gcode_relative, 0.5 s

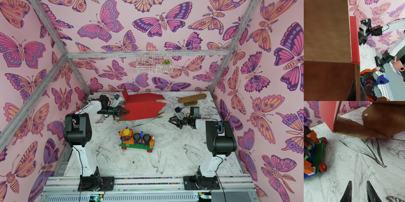R 376 -157 96, 31 87 -39, 89 -41 -19, 23. L 390 139 188, 1 -99 -17, -79 -11 60, 3. Camera -107 -27 906, 63 0 -77, -1 -100 -1

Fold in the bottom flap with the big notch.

T1 G91 G1 X2.9 Y6.1 Z15.9 A-15.0 B-42.8 C19.4 S24.0
T2 G91 G1 X-3.5 Y4.1 Z9.0 A-0.2 B3.8 C0.5 S0.0
